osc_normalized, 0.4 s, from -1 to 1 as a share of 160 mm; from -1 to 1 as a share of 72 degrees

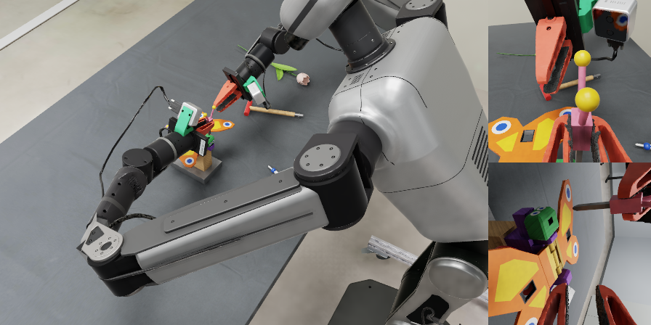R 406 -65 191, 21 90 -38, 19 35 92, 17. L 382 19 204, -9 -97 -21, -99 10 -7, 11. Camera -115 694 983, 34 -58 -74, -86 -50 0

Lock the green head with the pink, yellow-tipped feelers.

[0.000, 0.000, 0.000, 0.000, 0.000, 0.000, 0.63, 0.010, -0.016, -0.006, -0.001, 0.032, 0.020, 1.00]
